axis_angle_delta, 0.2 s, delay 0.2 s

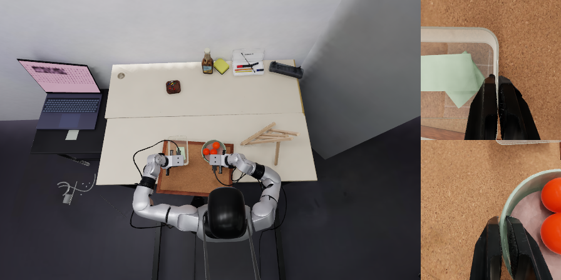R 260 43 91, 9 68 -73, 99 -2 10, 7. L 258 218 86, 9 -46 -88, -100 -5 -8, 2. Camera 30 41 1096, 33 1 -94, -2 -100 -2

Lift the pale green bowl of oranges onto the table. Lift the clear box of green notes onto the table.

right position: -0.3 -0.6 0.3; rotation: 0.78 -0.47 0.41 0.7; gripper: 0.0
left position: 0.0 0.7 0.3; rotation: -0.66 -0.75 0.03 0.5; gripper: 0.0
